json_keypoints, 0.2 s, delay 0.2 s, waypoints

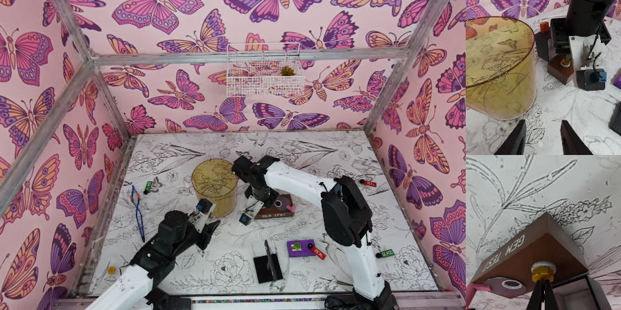R 332 -34 70, 17 -13 -98, 60 80 0, 3. L 234 138 142, 66 -58 -47, -66 -75 0, 36. Camera -117 66 887, 64 0 -77, -2 -100 -2
{"right": {"points": [311.7, -18.8, 187.0, 324.9, -43.7, 69.8, 338.7, -25.1, 69.7]}, "left": {"points": [154.5, 207.4, 198.7, 215.4, 116.5, 142.0, 252.6, 158.8, 142.0]}}

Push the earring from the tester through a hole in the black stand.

{"right": {"points": [308.9, -19.8, 206.6, 322.6, -43.5, 89.3, 335.0, -27.0, 89.2]}, "left": {"points": [154.4, 207.4, 198.6, 214.9, 116.2, 141.8, 252.5, 158.8, 141.8]}}
